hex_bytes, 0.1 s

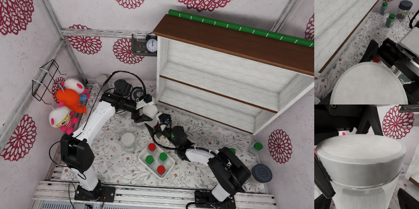R -10 781 439, -70 6 72, 72 -1 70, 93. L -27 734 452, 82 57 3, 4 0 -100, 80. Camera 982, 1 82 57, 100 -1 0

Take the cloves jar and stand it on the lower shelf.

8127FB82181680F80C0008008008008008008004B7
